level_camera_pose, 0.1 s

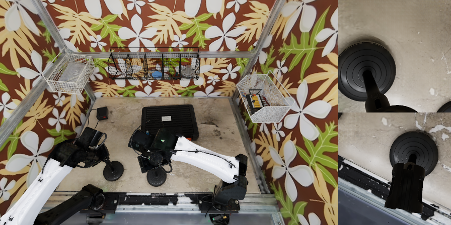R -79 630 214, -22 97 8, 90 17 40, 74. L -326 692 273, 4 95 31, 85 -20 48, 34. Camera 889, -1 79 62, 100 2 0
R480657303478597508590517540074 L419673318504595531585480548034

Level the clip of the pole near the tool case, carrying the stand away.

L420673320509594534587476544027
